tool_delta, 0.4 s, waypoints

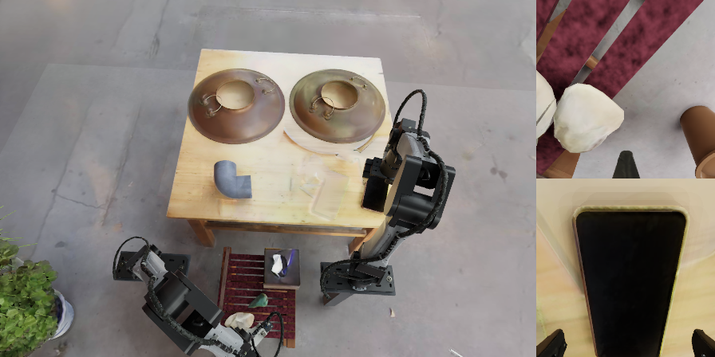R 367 908 467, 0 100 -1, 95 -1 -31, 92. L -75 1101 -4, -1 100 0, 61 0 -79, 0. Camera 1437, 1 88 47, 100 -1 0

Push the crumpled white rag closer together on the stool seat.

R500500500500500500501 L508489506500500502500
